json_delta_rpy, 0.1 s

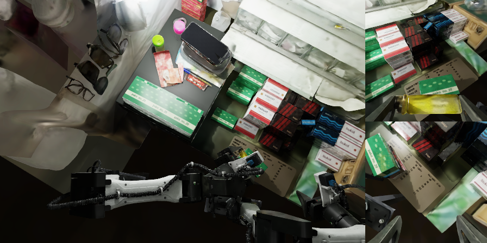R 114 -425 170, 48 26 -84, 46 -89 -1, 71. L 168 -203 191, 55 -64 -53, -75 -66 1, 81. Camera 105 -11 951, 19 4 -98, 20 -98 0

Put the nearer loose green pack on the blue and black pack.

{"left": {"position": {"x": -1.5, "y": -1.0, "z": -6.6}, "rotation": {"roll": -0.2, "pitch": 0.0, "yaw": -0.5}, "grip": 0.84}}
